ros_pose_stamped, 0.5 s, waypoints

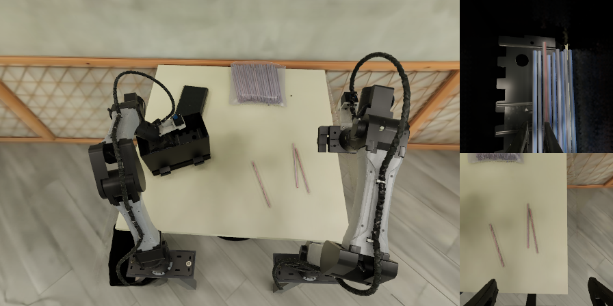R 274 -268 318, 49 1 -87, 1 -100 -1, 93. L 396 232 104, 18 -51 -84, -94 -35 1, 18. Camera -138 -5 952, 50 3 -86, 3 -100 -1
right_pose: {position: {x: 0.2744, y: -0.2684, z: 0.3179}, orientation: {x: -0.967, y: -0.002, z: -0.253, w: 0.006}}
right_gripper: {position: 0.0932}
left_pose: {position: {x: 0.3955, y: 0.2318, z: 0.1035}, orientation: {x: 0.790, y: -0.546, z: 0.226, w: 0.165}}
left_gripper: {position: 0.0179}

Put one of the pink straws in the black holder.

right_pose: {position: {x: 0.2743, y: -0.2683, z: 0.3179}, orientation: {x: -0.967, y: -0.002, z: -0.253, w: 0.006}}
left_pose: {position: {x: 0.3957, y: 0.2318, z: 0.1844}, orientation: {x: 0.781, y: -0.554, z: 0.278, w: 0.080}}
left_gripper: {position: 0.0180}
